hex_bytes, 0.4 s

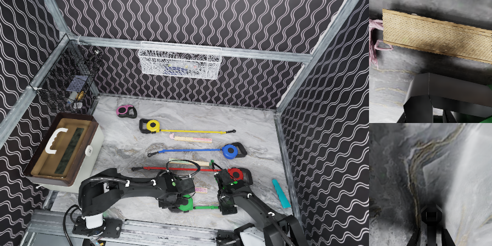R 210 980 210, 0 100 -2, 10 -2 -100, 24. L -35 976 221, 1 100 -1, 99 -1 11, 33. Camera 995, 2 82 57, 100 -3 0

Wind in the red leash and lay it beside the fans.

8647994DB8288035F199687B78654F8068029E4A2E
